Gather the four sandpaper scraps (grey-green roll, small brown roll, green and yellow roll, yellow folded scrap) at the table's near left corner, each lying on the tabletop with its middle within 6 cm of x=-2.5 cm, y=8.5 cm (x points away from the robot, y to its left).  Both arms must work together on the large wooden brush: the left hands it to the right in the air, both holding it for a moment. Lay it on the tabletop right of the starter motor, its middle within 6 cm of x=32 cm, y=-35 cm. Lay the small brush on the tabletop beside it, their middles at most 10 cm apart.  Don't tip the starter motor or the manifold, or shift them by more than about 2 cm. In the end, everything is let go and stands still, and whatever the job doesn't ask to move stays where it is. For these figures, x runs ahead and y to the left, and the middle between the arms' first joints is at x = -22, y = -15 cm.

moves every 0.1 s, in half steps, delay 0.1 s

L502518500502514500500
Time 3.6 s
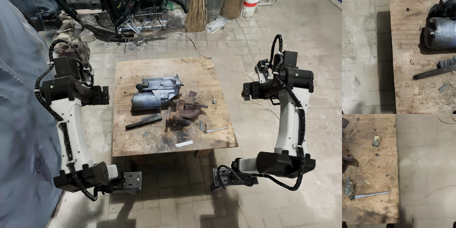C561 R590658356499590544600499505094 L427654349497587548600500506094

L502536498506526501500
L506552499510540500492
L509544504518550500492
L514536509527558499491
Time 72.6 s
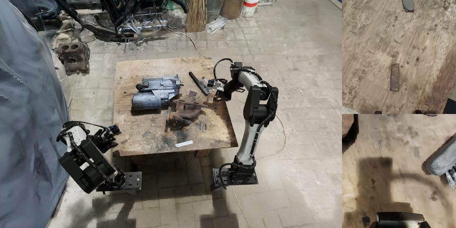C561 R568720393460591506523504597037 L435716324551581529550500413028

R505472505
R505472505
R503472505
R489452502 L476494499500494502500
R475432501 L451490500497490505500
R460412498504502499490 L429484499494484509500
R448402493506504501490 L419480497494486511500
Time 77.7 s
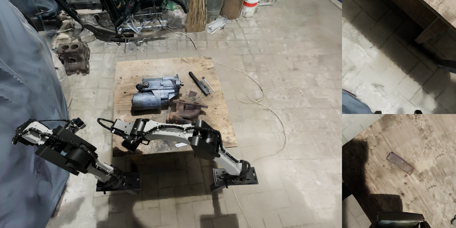C561 R452718323468594515546501589037 L394708324528591532575500434028

R454534505509506508490
R461534508509504508490
R466528515509504508490
R467528520508506510490
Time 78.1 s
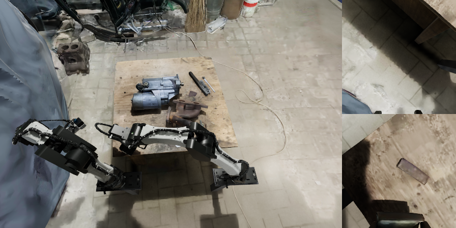C561 R449722321468593516546501589037 L394708324528591532575500434028

R472532517507504508490
R476536515507504506490
R481540514507504504490
R483546513506504501490
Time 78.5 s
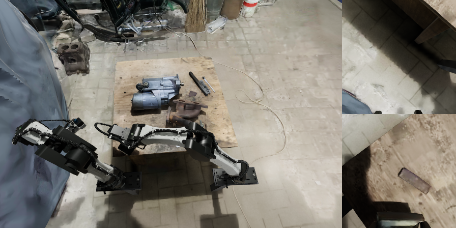C561 R447723322466592516547502588037 L394708324528591532575500434028

R485546511506502501490
R488544510506502501490
R490536510506502501490
R487530512506502501490
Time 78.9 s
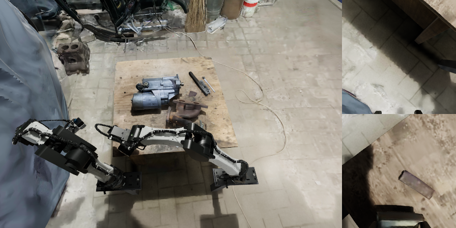C561 R447725321466593516547502588037 L394708324528591532575500434028

R487526512506502501490
R487526512506502501490
R487526514506502501490
R487526512506502501490
R487526512506502501490
R487526514506502501490
R487526514506502501490
R487526512506502501490
R487526512506502501490
R487526514506502501490
R487526512506502501490
R487526512506502501490
R487526514506502501490
R487524514506502501490
R487526512506502501490
R487524512506502501490
R487524512506502501490
R487524514506502501490
R487524514506502501490
R487524514506502501490
R487524512506502501490
R487524514506502501490
R489520512506502501490
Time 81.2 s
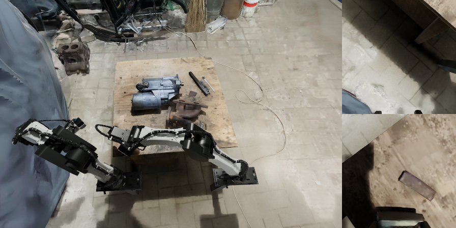C561 R447727322467593517547501588037 L394708324528591532575500434028

R487512512505502503490
R487508512505502505490
R488510510505502505490
R490514510505502503490
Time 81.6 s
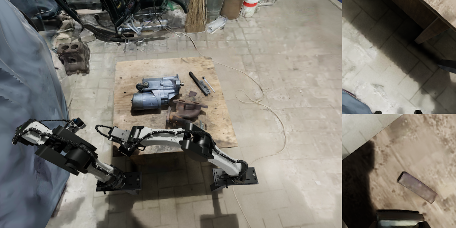C561 R447727322466593517547501588037 L394708324528591532575500434028

R492518509
R494522509
R494522507504502501520
R494524507504502501520
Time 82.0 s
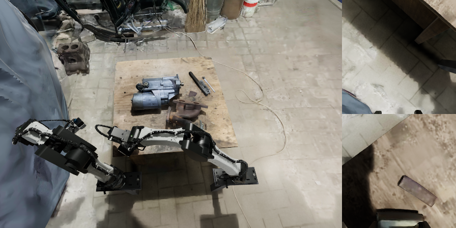C561 R446727322465592518547501588037 L394708324528591532575500434028

R496524507502502500518
R496522507
R497522505
R497522505
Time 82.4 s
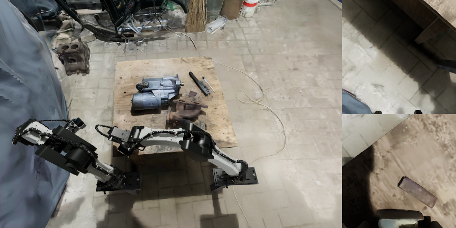C561 R446727322465592518547501588055 L394708324528591532575500434028

R504506503
R508488500
R515466495
R520438492
R536422495504506501500
R544408503505510503500
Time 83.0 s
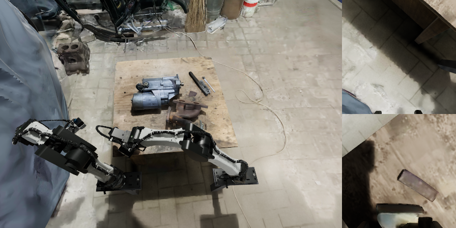C561 R449726321468593517548500588055 L394708324528591532575500434028

R562416515507520508500
R577436522507526508500
R586456528507530508496
R576460536510534512500
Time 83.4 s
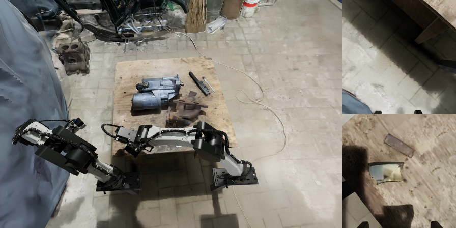C561 R462720319472594520554499584054 L394708324528591532575500434028

R569458541511534517495
R568454547512536519500
R567454549512538519500
R568456547512538519500
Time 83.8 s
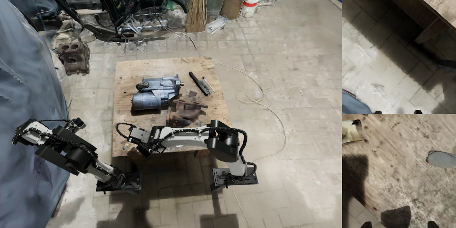C561 R476719321475593525566497575050 L394708324528591532575500434028

R570460545513536517495
R574462544513536515495
R574464544513536515495
R574466544513536515500
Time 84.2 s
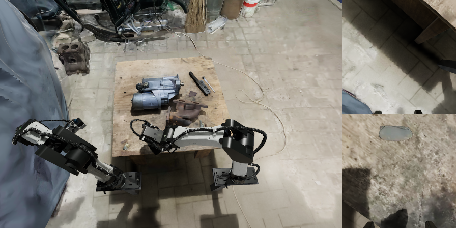C561 R489717324477592531576497564045 L394708324528591532575500434028

R576468545513536515500
R579468543514536513500
R579470541514536513495
R581472542514536511495
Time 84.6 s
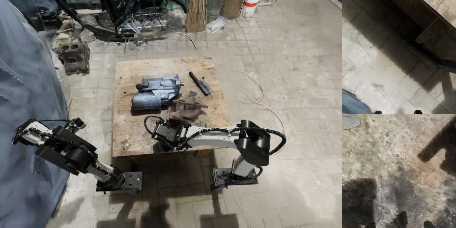C561 R502716327481591537585497552042 L394708324528591532575500434028

R584474540512536511495
R586476540512536509500
R588476539512536509500
R589478535513536507500
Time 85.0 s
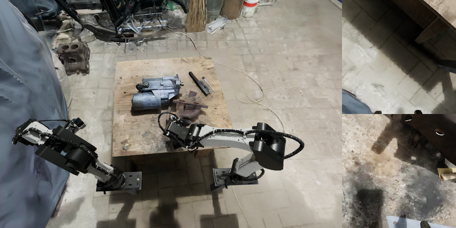C561 R515714331484589542593499538037 L394708324528591532575500434028

R593482534513536505495
R596484530512536502495
R602486530510534500495
R600488529511534498500
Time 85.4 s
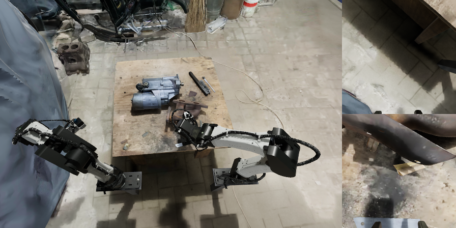C561 R527713334489588547597501522032 L394708324528591532575500434028

R575490522509524498500
R567494520509522496500
R563498519507520497500
R567498520507522497500
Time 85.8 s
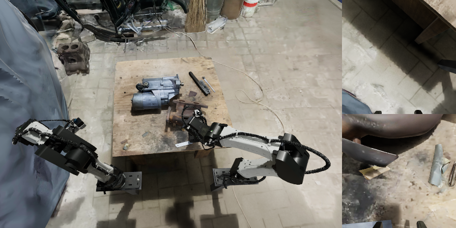C561 R537713337494587549599500512031 L394708324528591532575500434028

R554496517507518497500
R537500518507512497500
R529508518507508497500
R526510520507508497500
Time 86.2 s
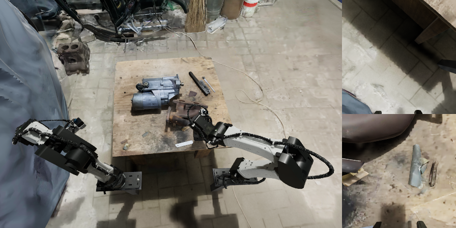C561 R542714338498587549600500505031 L394708324528591532575500434028

R519508525509504498500
R513504527510504500500
R511506527508502500500
R511510525509502498500
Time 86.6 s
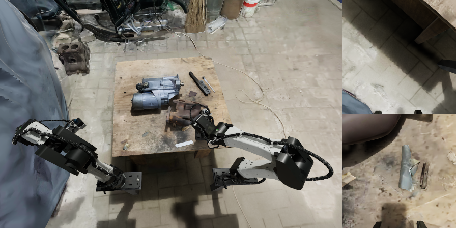C561 R544716340499587550600500502031 L394708324528591532575500434028

R510508522507500497500
R506506518507500497500
R505502515507500497500
R505500513
